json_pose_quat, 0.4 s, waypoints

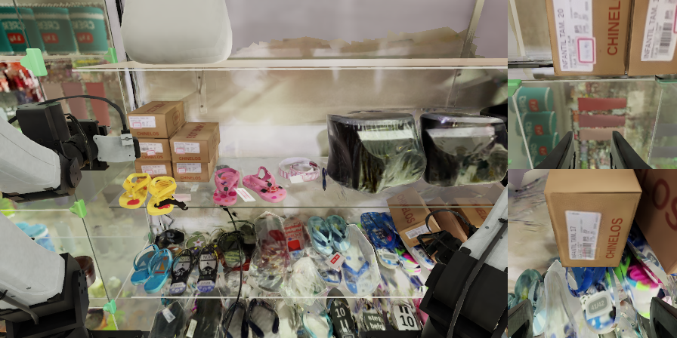R 313 -456 -141, 94 12 -31, -15 -68 -72, 77. L 349 335 157, 100 0 0, 0 1 -100, 25. Camera -250 -3 336, 91 1 -41, 0 -100 -1
{"right": {"position": [0.313, -0.456, -0.141], "rotation": [0.278, -0.757, 0.291, -0.515], "gripper": 0.077}, "left": {"position": [0.349, 0.335, 0.157], "rotation": [0.501, -0.500, 0.502, -0.497], "gripper": 0.025}}

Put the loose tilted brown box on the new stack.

{"right": {"position": [0.382, -0.473, -0.140], "rotation": [0.297, -0.746, 0.293, -0.519], "gripper": 0.076}, "left": {"gripper": 0.024}}
